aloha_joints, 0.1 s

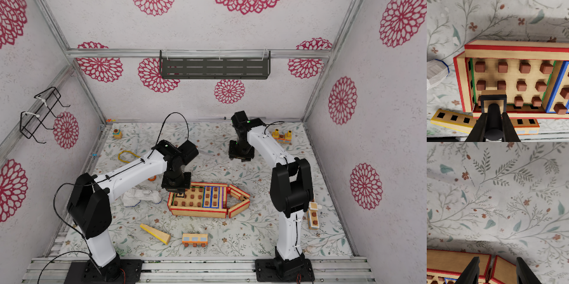R joints 18 116 102 -65 -4 25, 406 -158 124, 17 13 -98, -9 -98 -15, 43. L joints -40 106 88 -71 1 -39, 259 76 115, 1 -2 -100, -4 -100 2, 17. Camera -130 -65 890, 63 1 -77, 0 -100 -1
[-0.704, 1.846, 1.528, -1.242, 0.021, -0.673, 0.19, 0.314, 2.016, 1.773, -1.134, -0.072, 0.430, 0.46]

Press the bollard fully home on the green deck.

[-0.710, 1.855, 1.503, -1.170, 0.036, -0.662, 0.00, 0.239, 1.982, 1.729, -0.976, -0.038, 0.348, 0.46]
